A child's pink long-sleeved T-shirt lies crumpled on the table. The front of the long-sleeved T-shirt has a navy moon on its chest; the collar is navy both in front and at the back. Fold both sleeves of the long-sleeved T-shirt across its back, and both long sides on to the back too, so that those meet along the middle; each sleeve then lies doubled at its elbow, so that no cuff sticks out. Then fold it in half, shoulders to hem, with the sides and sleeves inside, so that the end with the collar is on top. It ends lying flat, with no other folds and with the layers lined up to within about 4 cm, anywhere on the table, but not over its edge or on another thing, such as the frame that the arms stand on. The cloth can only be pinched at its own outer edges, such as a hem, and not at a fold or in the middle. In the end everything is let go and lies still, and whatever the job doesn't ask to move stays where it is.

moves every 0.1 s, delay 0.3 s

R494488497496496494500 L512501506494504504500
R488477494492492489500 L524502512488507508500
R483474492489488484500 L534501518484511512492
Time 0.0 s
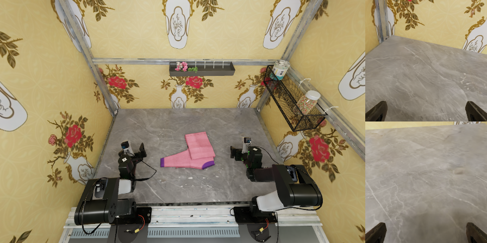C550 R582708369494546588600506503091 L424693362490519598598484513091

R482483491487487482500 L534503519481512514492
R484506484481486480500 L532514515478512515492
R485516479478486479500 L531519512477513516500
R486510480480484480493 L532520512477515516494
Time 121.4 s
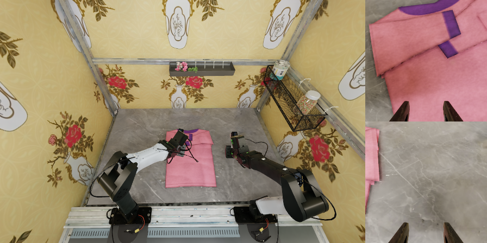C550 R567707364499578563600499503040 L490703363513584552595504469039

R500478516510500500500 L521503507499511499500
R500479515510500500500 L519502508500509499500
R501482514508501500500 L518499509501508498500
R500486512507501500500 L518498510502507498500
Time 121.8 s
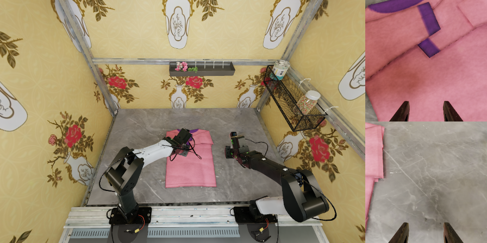C550 R566707364498578563600500505040 L496706363518587545591503459039

R501490509504502500500 L517497510502507498500
R501494506503501500500 L517497510502507498500
R501497503 L516497511502506498500
L514495510503505498500
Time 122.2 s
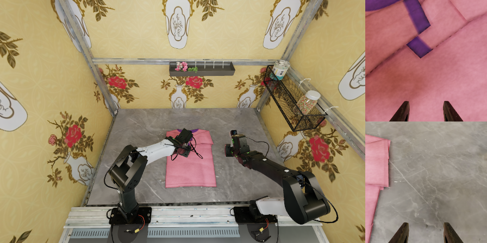C550 R566703366497573568600500505040 L499709363520589541588501453039

R502502499 L511494510503503498500
R501502499 L509493510504502498500
R501502499 L509493510504502498500
R501502499 L509493510504502498500
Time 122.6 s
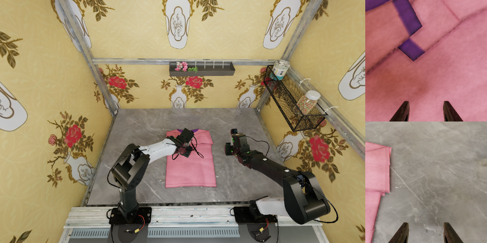C550 R566702368497572570600500505040 L500710363522589539586500450039

R501502499 L509493510504502498500
R500502499 L508493509503501498500
R500502498 L507495507503501498500
R499502499 L504497505
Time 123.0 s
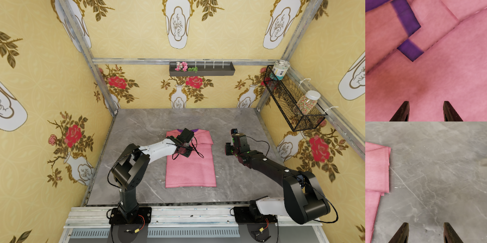C550 R566702368497572570600500504040 L501709363523589539586501449039

R499502498 L502499503
R500502499
R500502499
R500502499
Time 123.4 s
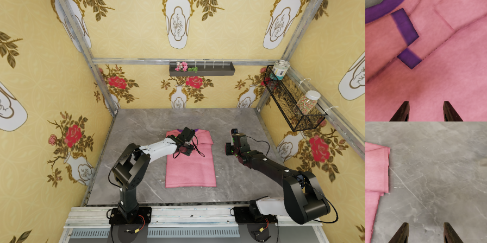C550 R566702368497572570600500504040 L503708365524588541586501448039

R500502499
R500502499 L499502504498493501500
R500502499 L499504508497486501500
R500502499 L498507511496479502500
R500501499 L494509510496475502500
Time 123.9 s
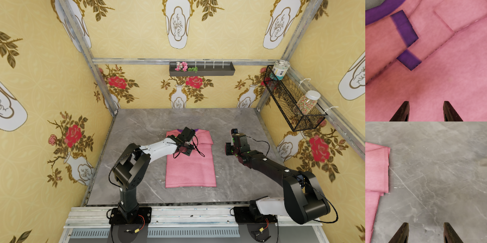C550 R566702368497572570600500504040 L503708365525588541586500448039

R499501499 L491510509496473503500
R499501499 L489510509496471504500
R500501499 L488509510497471504500
L487509510498470504500
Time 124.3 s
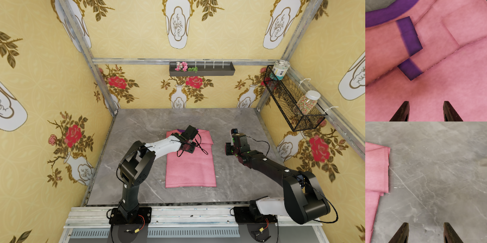C550 R566702368497572570600499504040 L506710370518588543593498464039

L486509508499470504500
L486509508499470504500
L486509508500470504500
L485509508501471505500
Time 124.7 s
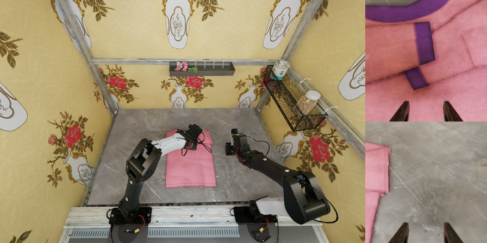C550 R566702368497572570600499504040 L506712375507589545599498488039

L484509507502471505495
L484508506502473505495
L484506503502478505500
L484507500501484505500
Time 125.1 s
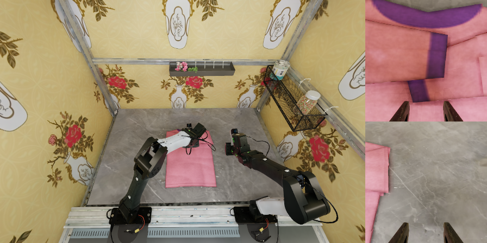C550 R566702368497572570600499504040 L506714379496589546599498513038

L484508497500490506500
L486510496500493506500
L488509496500495506500
L488507496500496505500
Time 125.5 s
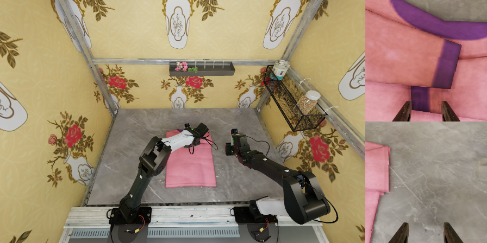C550 R566702367497572569600500505040 L505716381489588546596497528035

L489506496500497505500
L489506496500497505495
L489506496500497505495
L488507496500497505492
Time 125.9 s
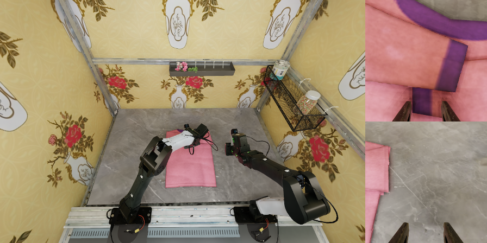C550 R566702367497572569600500505040 L505717381488588546596498529035

L488507496500497505495
L490506496500497505490
L492504496499498504492
L494504496498499503495
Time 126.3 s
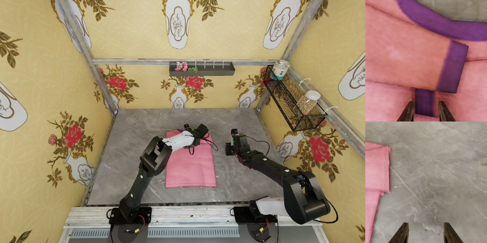C550 R566702367497572569600500505040 L504718381487588546595499530026

L496504496
L497504497
L497504497
L498503497498500501482
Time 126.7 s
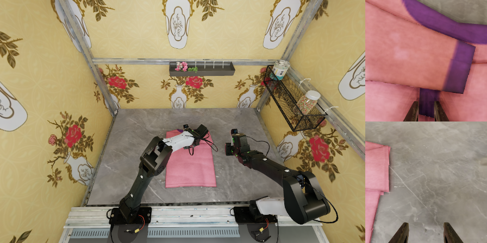C550 R566702367497572569600500505040 L503718381485587547595500532018

L498503497498500501482
L500503497498501500489
L501503498499501500489
L501503498499501500489
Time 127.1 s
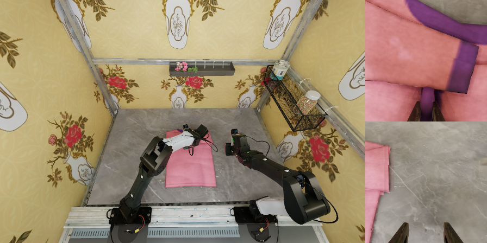C550 R566702367497572569600500505040 L502718381483586547595501532012

L501503498
L501503498
L500503498
L500503498
L500503498
L500503499
L500503498
L500503499
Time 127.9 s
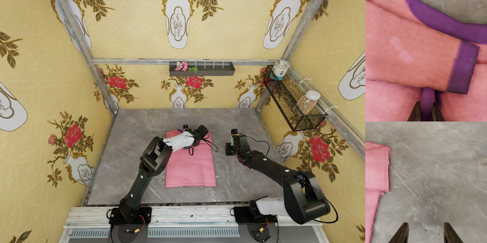C550 R566702367497572569600500505040 L502718381483586547595501532012

L500503499
L500503499
L500503499
L500503499
L500503498
L504488499498504500490
L507473499498508500490
L507473499498508500490
L514460502501507497490
L520447507504507493490
L521448509506505492490
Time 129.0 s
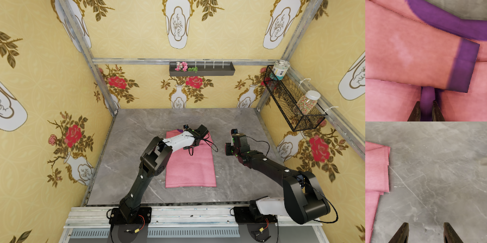C550 R566702367497572569600500505040 L502717379482588544596505528012

L525444512508505488490
L528440512508505485490
L526443513509504485490
L519447526509506486490
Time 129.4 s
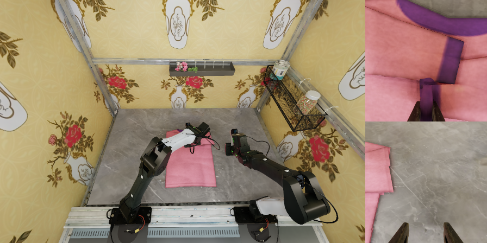C550 R566702367497572569600500505040 L505713379485589543597504524012

L510455536509509487490
L498467540508512492490
L484481542507513498490
L489484533508511500490
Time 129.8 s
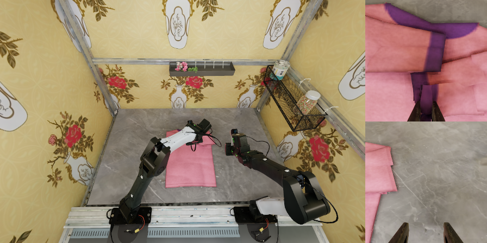C550 R566702367497572569600500505040 L510707380493590543598498520012

L489495525507511503490
L489506520507511506490
L492504518506509505490
L490508520507506506490
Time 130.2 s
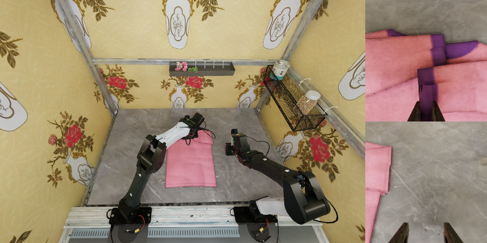C550 R566702367497572569600500505040 L503707389497590543600499510012

L489511523509504507490
L491506521510502505490
L494497520510501503529
L497491517508500500529
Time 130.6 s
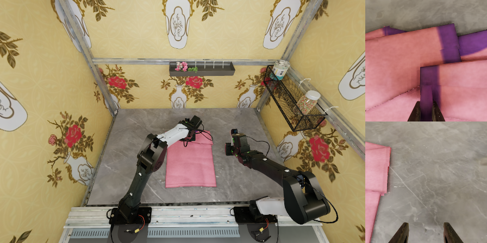C550 R566702367497572569600500505040 L500716388493591541600507501012

L498490514506500500522
L500491511504500499500
L500491511504500499500
L500491511504500499500
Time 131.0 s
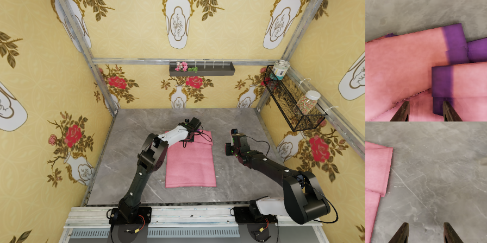C550 R566702367497572569600500505040 L498717390490589545599511500039

L501492510504500499500
L501492510504499499500
L492480506505499498500
L484468501506499498500
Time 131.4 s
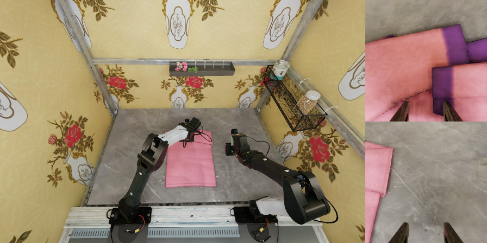C550 R566702367497572569600500505040 L498717391491589545599511499039

L479461497506499498500
L471455493507500497500
L469452493509500496500
L469456491509501496500
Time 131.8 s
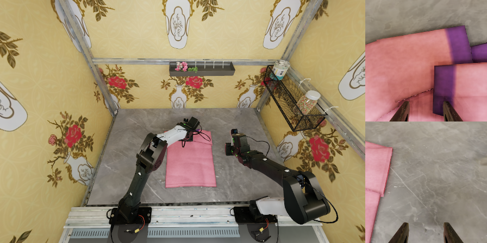C550 R566702367497572569600500505040 L495717391490588546599511500039

L469461492510501495500
L469466492510502495500
L471470491510502495500
R486498497501501500500 L471471492511502494500
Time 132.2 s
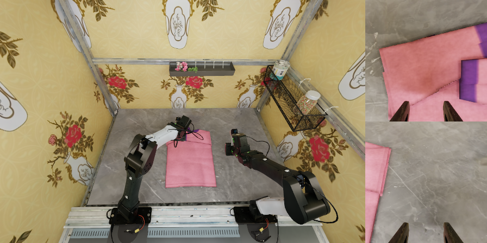C550 R566702367497572569600500505040 L483708388489587548599511502039

R473497494502501500500 L471473492511503493500
R467495492503502500500 L472476492511503494500
R466498492504503500500 L471478493511503494500
R470501493505506500500 L472480493512504494500
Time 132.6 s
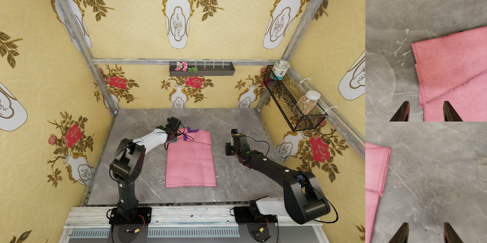C550 R563702367497572570600499506040 L468705382490584553599510503039

R472504495505507500500 L473481493512504494500
R474513497505507500500 L472482493512504494500
R478518498505507500500 L474482495513504494500
R480520499506507501500 L476483495512505494500
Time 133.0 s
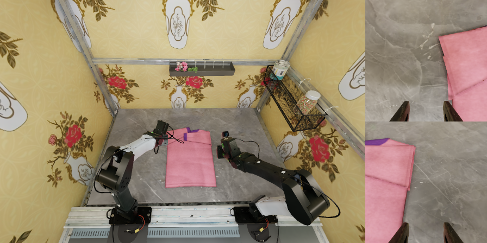C550 R550702362494570571600499509040 L455704377491582556600508504039

R487513501505506501500 L487483499511505495500
R494504504505506501500 L492483501511505495500
R499497506505506502500 L495485501510505495500
R500497505504504501500 L492487498509504496500
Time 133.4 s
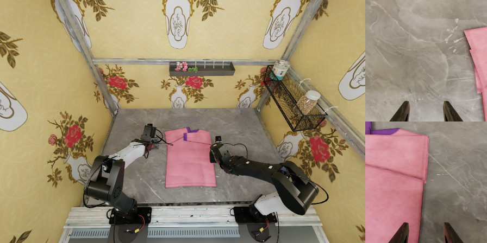C550 R544708360496569572600498507040 L444704374492580560600506505039

R499499503503503500500 L493486499509504496500
R500500502502503500500 L497485501509504496500
R500501501502503499500 L499485502509504497500
L500485502508504497500
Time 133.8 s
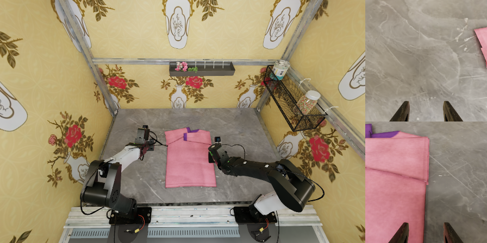C550 R543708361497567574600499504040 L439705372494578562600504504039

L499485501508503497500
L498485501508503497500
L500486501508503497500
L503485503508503497500
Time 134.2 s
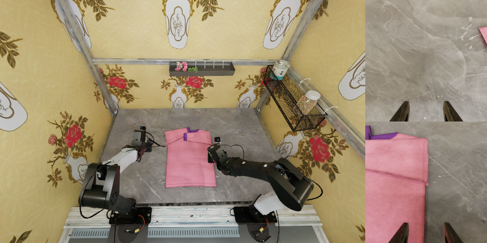C550 R543709361499566575600498502040 L436706371495577564600503503039

L506485504507503497500
L506484504507503497500
L506484504507502497500
L506484504507502497500
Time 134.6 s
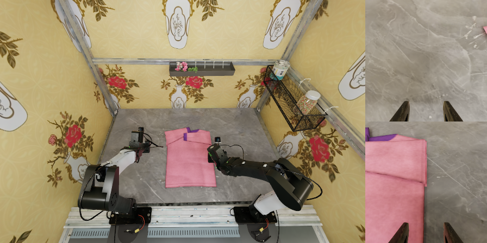C550 R543709361500565576600498501040 L434706371496576564600503503039

L505487503506502498500
L504492502503501498500
L502498500
hold
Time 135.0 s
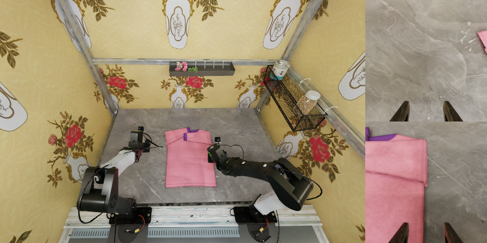C550 R543709361500565576600498501040 L435703371498574568600501502039

hold
hold
hold
L512500508498505501496
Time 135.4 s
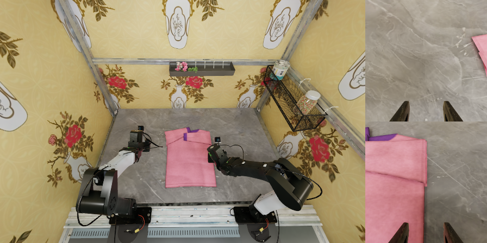C550 R543709361500565576600498501040 L436702372499572569600500501039

L525499517497510502500
L531498523496513502500
L537499527495516502494
L537501525494517503494
L535503522494517503500
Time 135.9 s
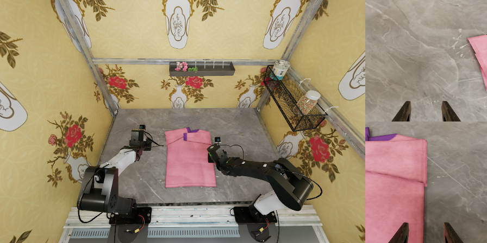C550 R543709361500565576600498501040 L441701376503573568600501495036

L537505521494517503495
L537506521494518503495
L536506521495517503500
L537506521496518502495
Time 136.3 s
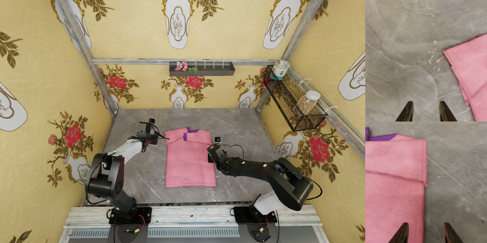C550 R543709361500565576600498501040 L451700385513575565598502479028

L537506521496519502495
L536507520496518502500
L537508521496519501494
L538509520497520501495
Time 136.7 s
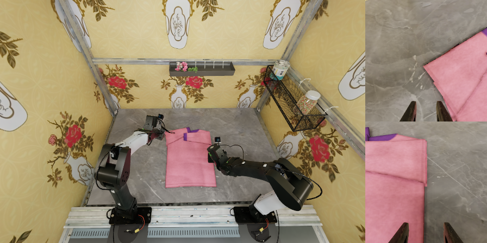C550 R543709361500565576600498501040 L462699393522576561593502464021

L535510518497519501500
L536512519497519501495
L537513520498520501495
L534513518498519500500
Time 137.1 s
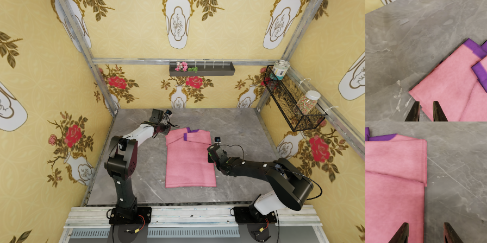C550 R543709361500565576600498501040 L473699402532576557586503448016

L535516516499520500500
L536518517499520500500
L535517516499519500500
L537521515499519499494
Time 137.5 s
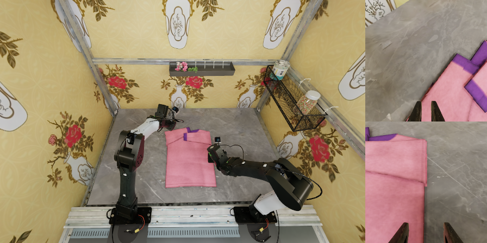C550 R543709361500565576600498501040 L481700409540575552577503436011

L537524513499519499494
L537526514500518499500
L532537507499515499496
L528546500498511500500
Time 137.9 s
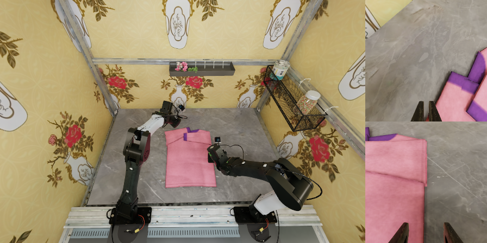C550 R543709361500565576600498501040 L492703418550573547564505423001

L523547497497508500500
L517536498499506499500
L512523498500504499500
L509511493501503498500
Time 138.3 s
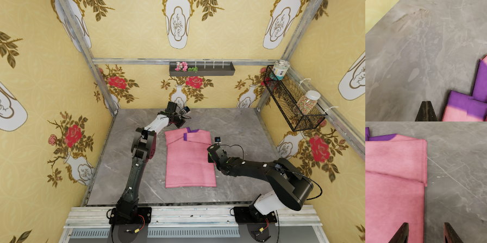C550 R543709361500565576600498501040 L499712421555573542556505418000

L507510485501503499500
L505508478
L506503473
L507503472
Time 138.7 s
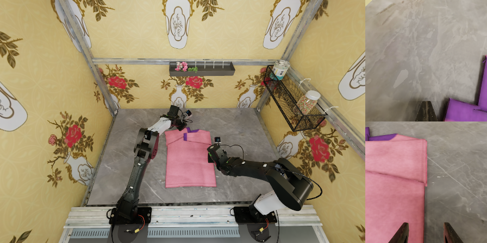C550 R543709361500565576600498501040 L502719420556572540554505416000

L507502472
L506502474
L504501476
L504501483
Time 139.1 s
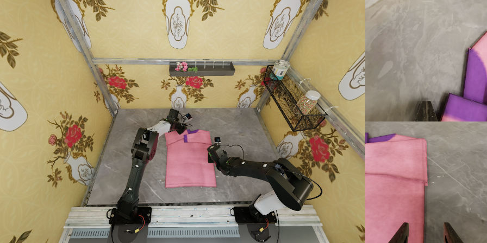C550 R543709361500566576600498501040 L502719412557571540553506415000

L504502487
L504497496
L503492501497500500500
L498477503497500500500
